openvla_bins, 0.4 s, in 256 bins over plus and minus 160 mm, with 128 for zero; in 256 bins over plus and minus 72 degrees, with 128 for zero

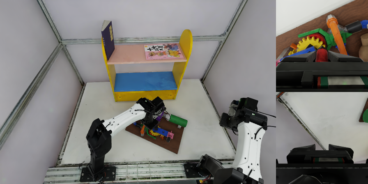R 489 176 703, 24 31 92, -88 -32 34, 31. L 69 208 784, 14 58 80, -65 -56 51, 20. Camera 877, -2 -65 -76

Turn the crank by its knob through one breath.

128 128 128 128 128 128 86 133 122 133 128 128 128 25
